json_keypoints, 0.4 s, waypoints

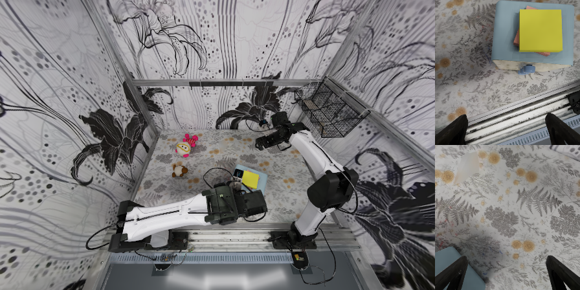R 439 -207 216, 44 19 -88, 39 -92 0, 91. L 121 1 253, 47 -16 -87, -34 -94 -1, 91. Camera -55 59 799, 64 0 -77, -1 -100 0
{"right": {"points": [386.0, -230.0, 321.2, 417.1, -156.2, 216.0, 460.3, -258.3, 215.6]}, "left": {"points": [64.7, 19.6, 357.2, 102.2, -51.5, 252.3, 139.3, 52.7, 253.3]}}

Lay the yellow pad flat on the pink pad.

{"done": true}
